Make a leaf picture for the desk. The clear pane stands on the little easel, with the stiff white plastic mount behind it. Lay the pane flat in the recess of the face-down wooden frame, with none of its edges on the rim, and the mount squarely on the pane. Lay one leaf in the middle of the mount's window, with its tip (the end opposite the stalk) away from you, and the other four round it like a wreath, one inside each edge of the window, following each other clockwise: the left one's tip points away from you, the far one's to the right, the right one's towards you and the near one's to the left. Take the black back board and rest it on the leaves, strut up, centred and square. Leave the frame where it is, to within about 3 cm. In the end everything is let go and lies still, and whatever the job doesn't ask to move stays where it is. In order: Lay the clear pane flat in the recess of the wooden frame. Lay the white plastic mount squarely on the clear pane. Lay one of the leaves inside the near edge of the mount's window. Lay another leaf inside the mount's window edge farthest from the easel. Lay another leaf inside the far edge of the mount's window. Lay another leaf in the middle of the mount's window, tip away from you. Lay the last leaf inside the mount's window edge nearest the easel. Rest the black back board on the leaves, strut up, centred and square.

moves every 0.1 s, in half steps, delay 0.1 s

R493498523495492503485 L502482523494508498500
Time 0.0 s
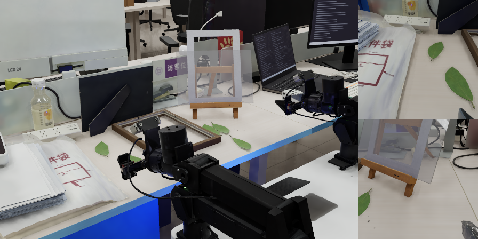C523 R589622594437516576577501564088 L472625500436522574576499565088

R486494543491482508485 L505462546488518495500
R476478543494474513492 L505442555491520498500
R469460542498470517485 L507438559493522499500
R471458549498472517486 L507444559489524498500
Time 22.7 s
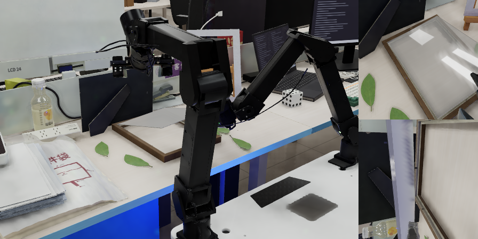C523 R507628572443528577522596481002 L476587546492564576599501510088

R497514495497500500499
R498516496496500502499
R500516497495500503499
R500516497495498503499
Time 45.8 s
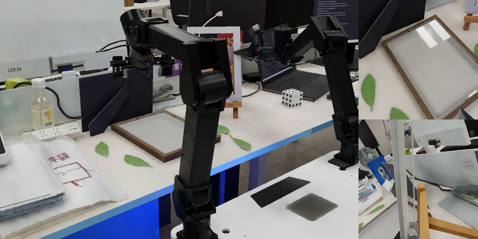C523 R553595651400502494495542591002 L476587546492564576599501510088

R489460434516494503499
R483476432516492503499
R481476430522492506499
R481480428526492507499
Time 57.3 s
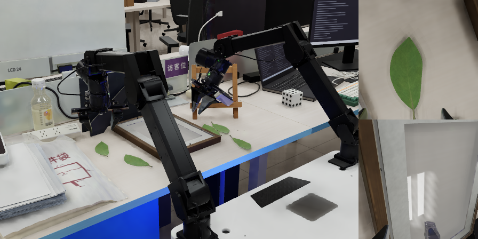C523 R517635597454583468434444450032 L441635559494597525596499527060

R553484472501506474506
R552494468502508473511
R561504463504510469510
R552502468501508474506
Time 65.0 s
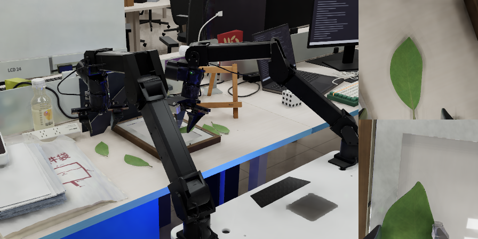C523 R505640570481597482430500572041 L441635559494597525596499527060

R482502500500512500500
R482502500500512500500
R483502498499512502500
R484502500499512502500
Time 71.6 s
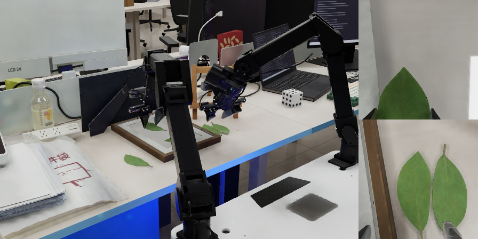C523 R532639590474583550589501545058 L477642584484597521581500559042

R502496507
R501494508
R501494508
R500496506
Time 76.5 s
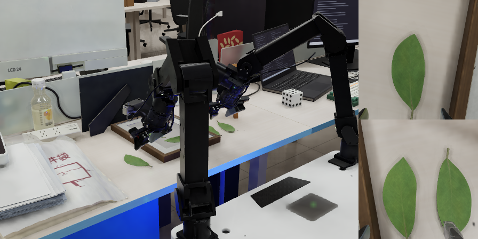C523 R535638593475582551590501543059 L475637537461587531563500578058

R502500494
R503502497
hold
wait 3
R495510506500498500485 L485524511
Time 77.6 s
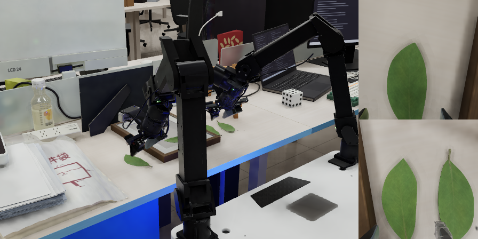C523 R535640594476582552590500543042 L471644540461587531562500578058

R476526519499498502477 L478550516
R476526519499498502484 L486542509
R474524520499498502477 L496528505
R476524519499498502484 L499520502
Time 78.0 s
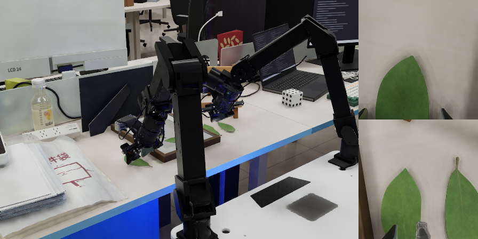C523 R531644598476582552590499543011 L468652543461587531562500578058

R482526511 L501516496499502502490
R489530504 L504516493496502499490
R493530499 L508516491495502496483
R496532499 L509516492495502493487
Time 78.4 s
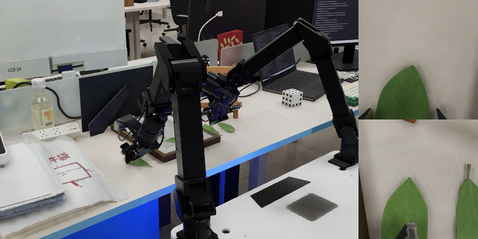C523 R529649600476582552590499543000 L466652544458585533562500579045

R496526499 L511516491495502493493
R496518499 L511516491495502493495
R496514499 L511486494495506496495
R496514499 L511454499495510496495
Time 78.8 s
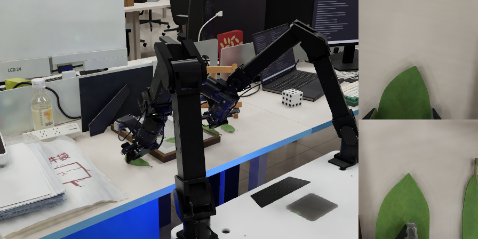C523 R529652600475581553590500543000 L467652544459585533562500578043

R497516497 L508452499497508497505
R503516503 L499452526502518510500
R506514508 L500462543501530514500
R508514509 L498468554502540515500
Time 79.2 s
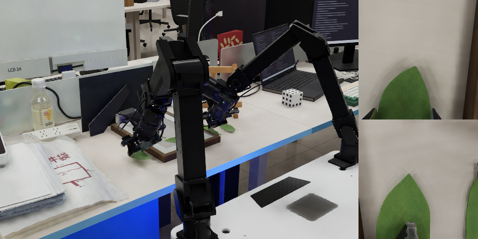C523 R528652601474581553590501543000 L469646545463586534569501572043

R511516512 L499478555501542517500
R511516509496496499500 L501482557503542518500
R512516511494496498500 L500478561504542517500
R510516504495496496500 L500476561504542517500
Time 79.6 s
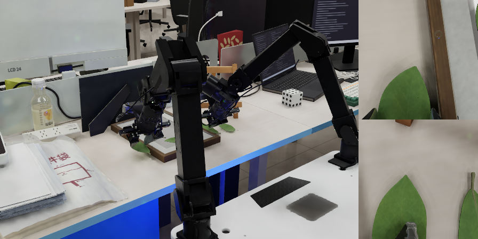C523 R529652604473580553590502543000 L470645555468584543586507551043

R510516498495498496500 L500476561504542517500
R508500494495498496500 L500478558505542518500
R508484494494498495500 L501478559505542518500
R514466475495498496540 L501476559505542515500
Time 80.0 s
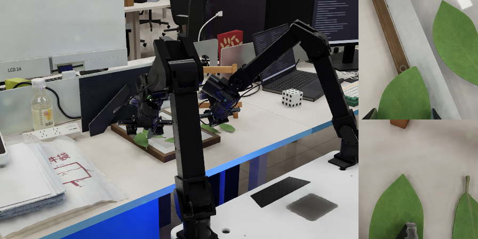C523 R530652604474581553590501543000 L471643565474582551595513527043

R511446460497498500540 L501476557505540515500
R509460465499498502538 L501480538505528512500
R515466465498500499528 L500482537504526511500
R519458460500500497516 L500480545504532514500
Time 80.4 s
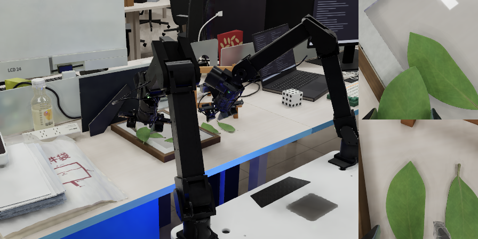C523 R532643598474582551589501545048 L472642573482580557598519504043

R515464468500500497506 L500480537504526511500
R508484485 L500482537504528511500
L499480547504534514500
L501480554505540515500
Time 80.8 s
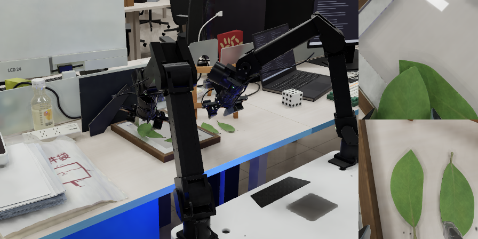C523 R534638594475582551589500545059 L473641581489579560596524486043

L504480554504542517500
L502478552502542515500
L503478551502542515500
L505480549502542515500
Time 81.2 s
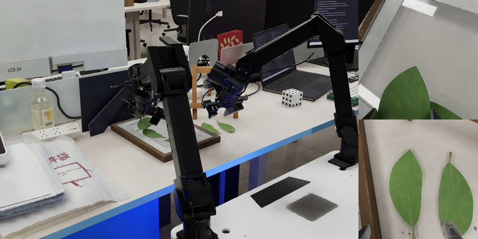C523 R534638594475582551590500545059 L474640591499578562587531462043

L505482549502542515500
L503484530504526511500
L503484524503524508500
L502480531503524508500
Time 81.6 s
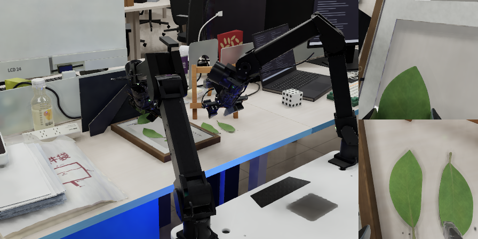C523 R534638594475582551590500545059 L475639599509579561573537443043

L502482531503524508500
L501486517502516507500
L501490514503514505500
L500490516503514505500
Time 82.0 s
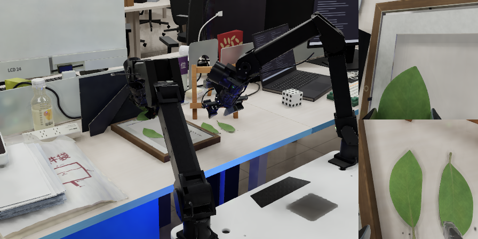C523 R534638594475582551590500544059 L476639603513579560565539435043

L498492517503514505500
L500494516503512505500
L500492516503512505500
L500492516503512505500
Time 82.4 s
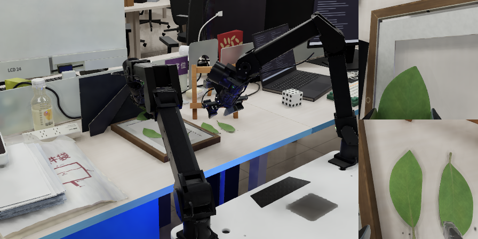C523 R534638594475582551590500544059 L476640606516579559558540429043

L501488508503508503500
L500488503
L499484504
L498482506
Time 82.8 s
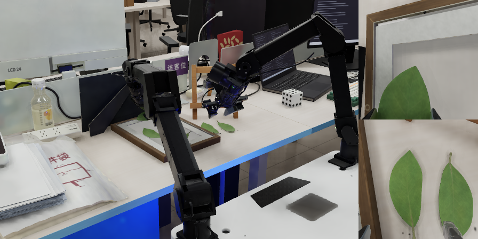C523 R534638594475582551590500544059 L476641607518580558556540427043

L497484503
L497484503
L497486503
L497484503
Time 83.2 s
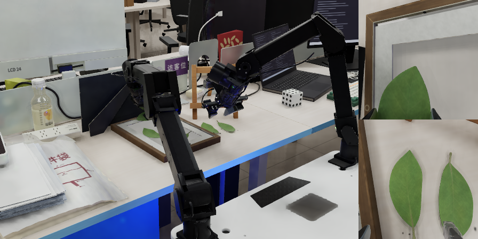C523 R534638594475582551590500544059 L476641607518580558555540427043

L499486504
L500492503
hold
hold
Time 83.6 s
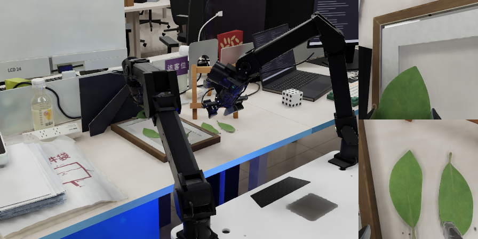C523 R534638594475582551590500544059 L476639607518579559555542428043

hold
L500522500
L499544502
L499538504
L499518504
R489520519 L499506504
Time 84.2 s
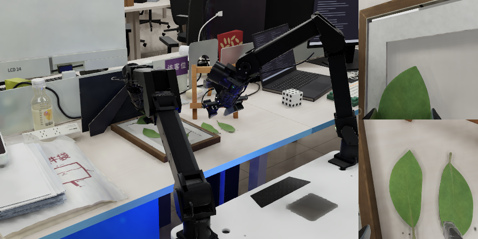C523 R534638594475582551590500544059 L476645607518579559555542428043

R476540540 L500506500
R477538536 L500504500
R475540531 L500506500500500500514
R468544533 L500506500500500500508
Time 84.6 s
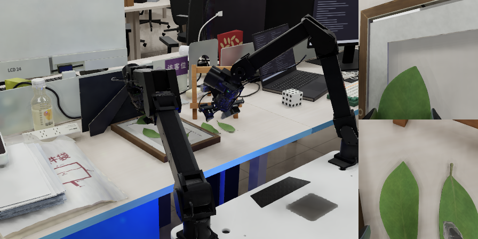C523 R532644600476582552590499543059 L476645607518579559555542428045

R475550526
R484544515 L503504497
R488530505 L497474492502496501500
R493524499 L492444485503494503500
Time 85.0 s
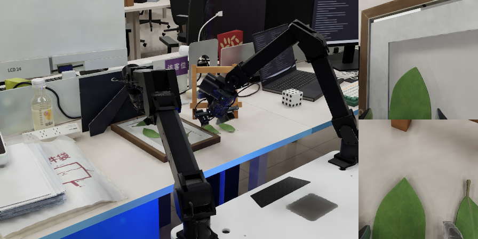C523 R528652605476582552590499543059 L476645607518579559555542428051

R495516496 L488442489505494504500
R497514492497496500489 L473450476510484506505
R498514490497496500489 L459466456513476509505
R498514490497496500494 L457464467516476509500
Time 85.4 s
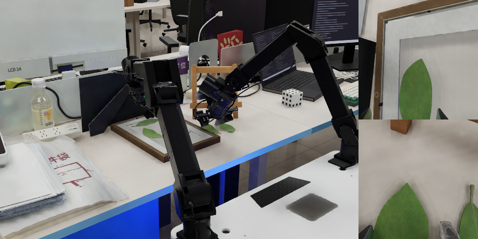C523 R528653606475581554591500542049 L473637600511577563559546433055

R498514487494496500487 L450454472522474511506
R498514487494496500488 L451462462522472511506
R499512489494496500494 L457468470518476510500
R499512489494496498495 L454462470519474511505
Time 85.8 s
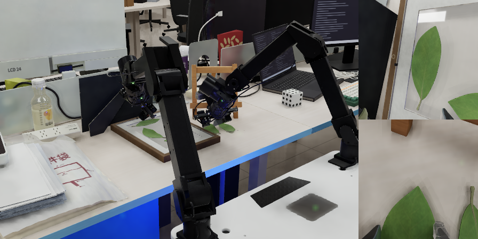C523 R528653606475580554590499543042 L466630593497570572564556448061

R499512489493496499495 L453462459522472511505
R499512489493496499495 L458466466518476510500
R495482488494496500505 L451462468521474510500
R491454486494496500500 L451464459522472511500
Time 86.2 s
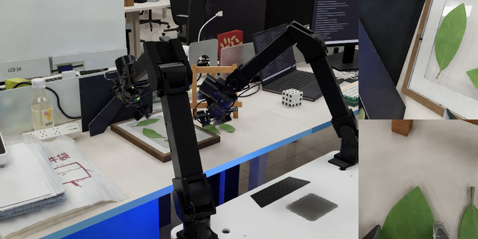C523 R528653606474581553590500544042 L459625585483562577567564463065

R494450489 L457468465518476510500
R470448498504500501500 L458464469518476510506
R447456494507498501500 L459466464518476510506
R438462489507496501500 L455466460519474511500
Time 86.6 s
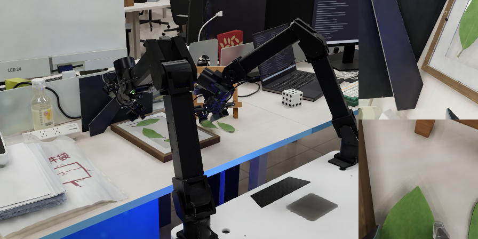C523 R521646602471583548588502548042 L453620577468553579567571479070

R441472488507496498500 L455464460521474510500
R437474493507498498500 L455464460521476510500
R434476490508498499500 L455462460521476510500
R462480498508500499500 L469472475515482508500
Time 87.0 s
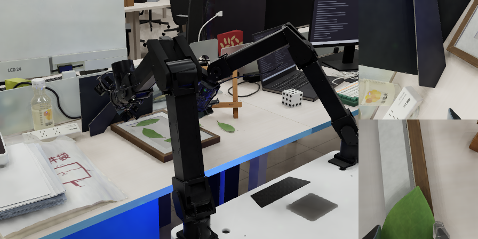C523 R507643597469584546585502553042 L446615569455542578564576496070

R462480501507500501500 L470474474513482506500
R448474499507500501500 L465472464515478508500
R433474492507498501500 L456466456518474510500
R460480494508498499500 L468472472515482508500
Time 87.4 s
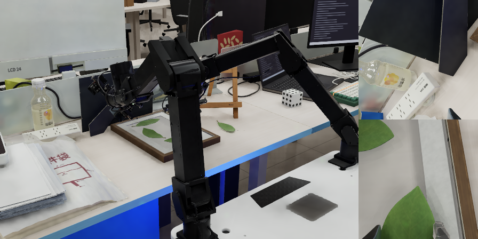C523 R499642595468583545583503556042 L441611564446536576562579506070

R463488497508498499500 L467472471515480508500
R452490500507498501500 L463470463516478509500
R450492499507500501500 L460468457518476510500
R473490498508500499500 L471474472515482508500
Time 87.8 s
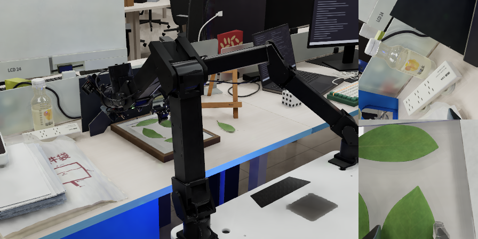C523 R489643591466583543581503559042 L436607558436528572556580519070

R493486505508502499500 L477478477513486506500
R500480516509504502500 L477480477512486505500
R500480518509504502500 L476480476512486505500
R501482517509504502500 L479482479510486504500
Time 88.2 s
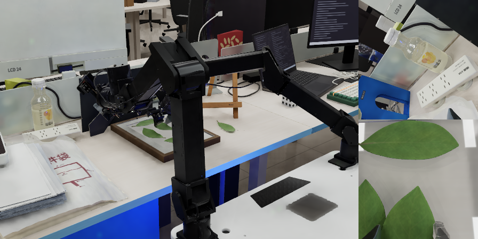C523 R486644589466584543580502560042 L432604554430521568552581528070

R501482517509504502500 L483484483510488504500
R500482516509504502500 L485484484507490504500
R499484513506504502500 L485486484507490504500
R498486509 L485486484507490504500
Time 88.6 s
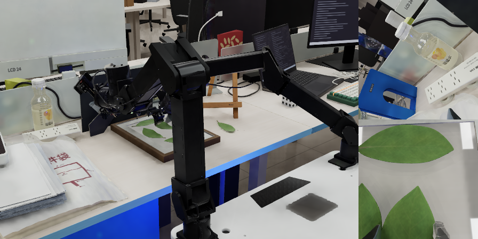C523 R486643591466583545581501559042 L430602551427518566549581533070

R500494506 L483488486507490504500
L488490489506494502500
L492492493506496502500
L495494496504496501500
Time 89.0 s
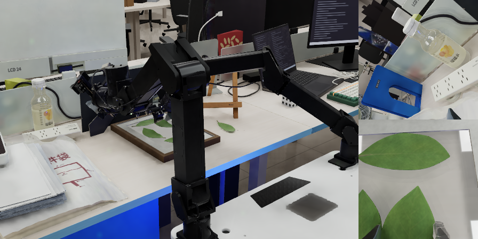C523 R486642592466582546581501559042 L429601549425516564547581536070

L494494498
L494494498
L494494498
L497494497
L497496497
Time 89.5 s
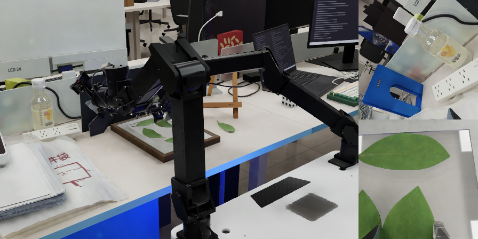C523 R486642592466582546581501558042 L428601549424515563546581537070

hold
hold
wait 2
R495522503501488498500
R491544508501476498500
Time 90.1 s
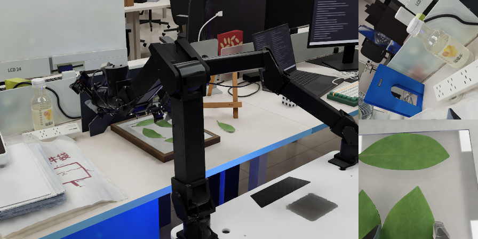C523 R487643592466582546580499560042 L428601549424514563546580538070

R486534504500480503500
R486508501499490507500
R491500498
R494500495
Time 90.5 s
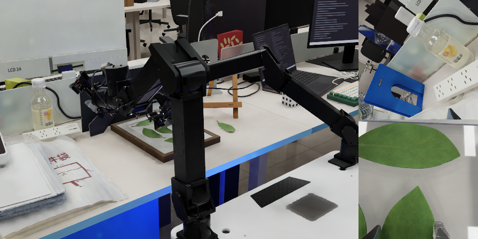C523 R486648593463582544576499565042 L428601549424514563546580538070

R495500493499496502514
R495500493499496502508
R495500493
R495500493
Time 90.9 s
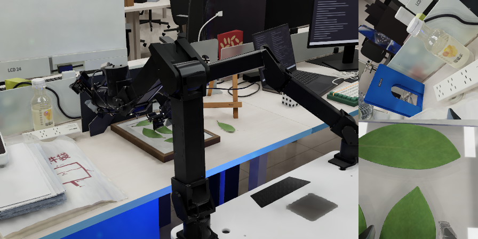C523 R486648593462582544575499566050 L428601549424514563546580538070

R497500495
R497500495
R498500496
hold
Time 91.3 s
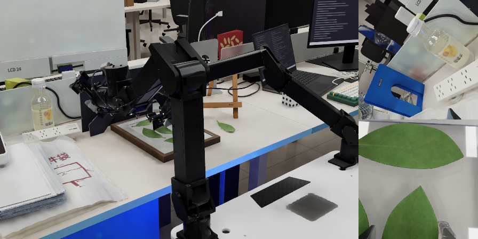C523 R485648593462582543575500567050 L428601549424514563546580538070

hold
R513468501498502499500
R527436502497504497500
R553442509497508497504
R570466514496512499500
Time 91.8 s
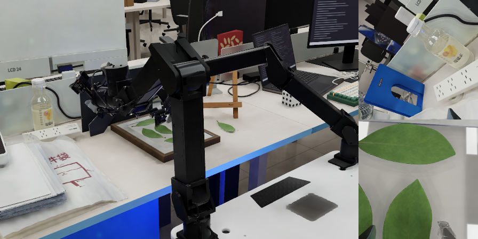C523 R489642592463583541574500567051 L428601549424514563546580538070

R578492515497512497500
R549498514498510499500
R546492514499510502500
R560494510497510500500
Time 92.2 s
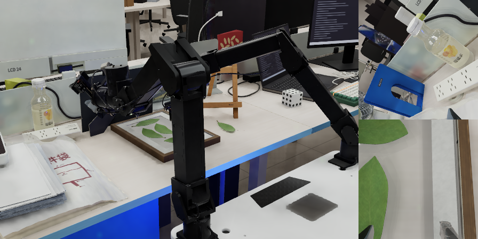C523 R502639593467585541578500562053 L428601549424514563546580538070

R573494514496512499500
R549492517499510502500
R551496515498510499506
R562498511497510497506
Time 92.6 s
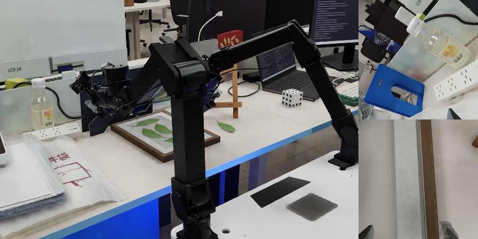C523 R513638594470587540581501559055 L428601549424514563546580538070

R575496512497512497500
R550496512498510499500
R550496512498510499500
R565500511497510497500
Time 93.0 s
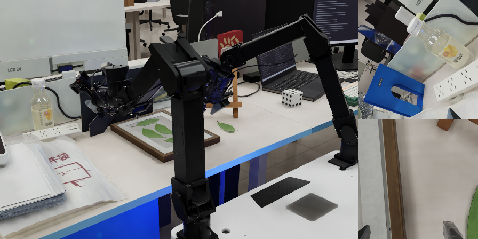C523 R525638595474588539584501554059 L428601549424514563546580538070

R573496514497512497500
R553498512498510499500
R545500510498508499500
R542500507497508497500
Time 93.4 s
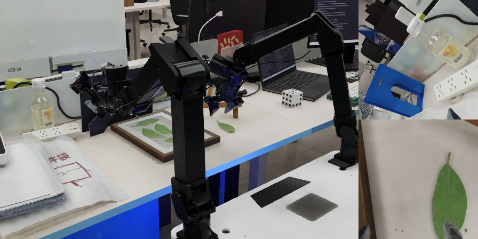C523 R537637596477590538587501550059 L428601549424514563546580538070

R539498510500508497500
R535500509500506497500
R529502507498506496500
R524502505498504496500
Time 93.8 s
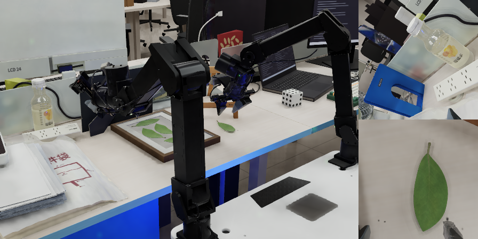C523 R543636597478590538588501547059 L428601549424514563546580538070

R522502506
R522502506500504497500
R522502506
R522502506500504497500
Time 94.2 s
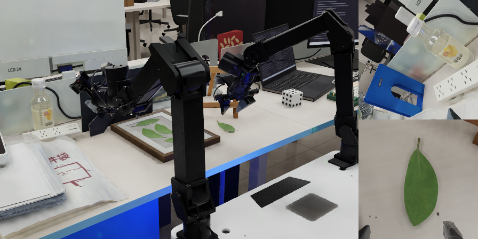C523 R546636597479590537589502546059 L428601549424514563546580538070

R516502506
R509504505
R507504504
R506502505
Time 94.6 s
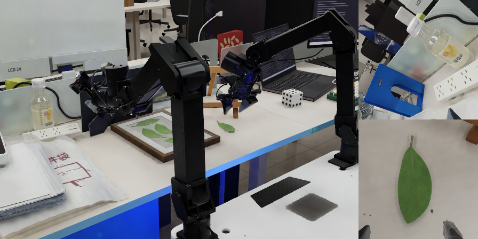C523 R548636597480591537589502545059 L428601549424514563546580538070

R505504504
R505502504
R505502504
R505502504
R503502503
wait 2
